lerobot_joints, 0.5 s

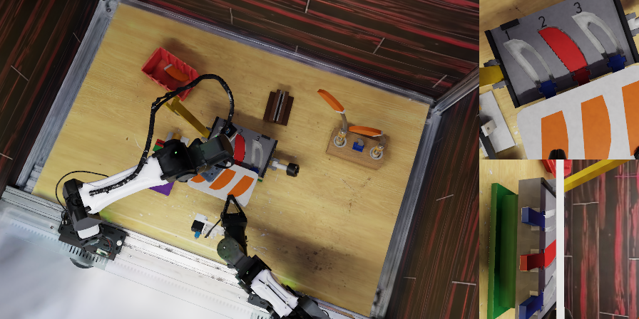R joints 65 70 14 37 39 -71, 221 -64 140, 87 42 -25, 28 0 96, 4. L joints -48 106 108 -72 -9 -22, 302 13 229, 35 -14 -93, -40 -92 -1, 0. Camera 69 -144 1469, 20 7 -98, 33 -94 0
{"right_j1.pos": 65.4, "right_j2.pos": 70.4, "right_j3.pos": 13.8, "right_j4.pos": 37.3, "right_j5.pos": 38.6, "right_j6.pos": -71.3, "right_grip.pos": 4, "left_j1.pos": -48.4, "left_j2.pos": 106.1, "left_j3.pos": 108.2, "left_j4.pos": -71.8, "left_j5.pos": -9.2, "left_j6.pos": -22.4, "left_grip.pos": 0}

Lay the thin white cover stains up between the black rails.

{"right_j1.pos": 64.8, "right_j2.pos": 72.3, "right_j3.pos": 12.9, "right_j4.pos": 40.4, "right_j5.pos": 38.3, "right_j6.pos": -71.2, "right_grip.pos": 0, "left_j1.pos": -48.4, "left_j2.pos": 106.1, "left_j3.pos": 107.9, "left_j4.pos": -71.8, "left_j5.pos": -9.2, "left_j6.pos": -22.4, "left_grip.pos": 0}
